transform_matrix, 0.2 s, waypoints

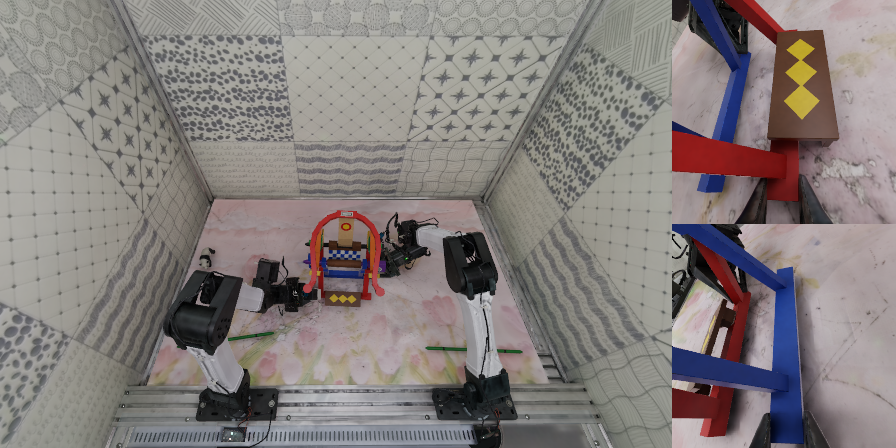R 378 -66 23, -24 86 -46, 87 -2 -49, 23. L 299 121 23, 26 -81 -53, -90 1 -44, 23. Camera -118 57 881, 64 -1 -77, 0 -100 0
right matrix: 0.423 0.874 -0.240 0.378 0.518 -0.016 0.855 -0.066 0.744 -0.486 -0.459 0.023; gripper: 0.023
left matrix: -0.360 -0.897 0.255 0.299 -0.587 0.005 -0.809 0.121 0.725 -0.441 -0.529 0.023; gripper: 0.023

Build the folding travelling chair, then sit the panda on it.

right matrix: 0.391 0.889 -0.239 0.379 0.492 0.018 0.870 -0.062 0.778 -0.458 -0.430 0.030; gripper: 0.000
left matrix: -0.365 -0.886 0.286 0.305 -0.579 -0.024 -0.815 0.122 0.729 -0.463 -0.504 0.029; gripper: 0.000
